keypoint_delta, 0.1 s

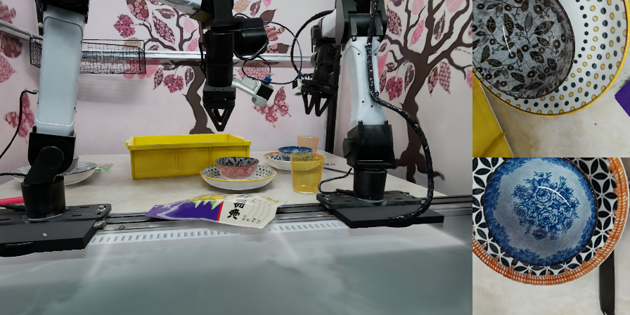R 247 24 947, -19 98 3, 85 15 50, 43. L -36 41 686, -1 94 35, -1 35 -94, 43. Camera 216, 0 18 98, 100 0 0

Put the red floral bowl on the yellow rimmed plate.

R500500500496499498504500502 L495489496503502491501501500
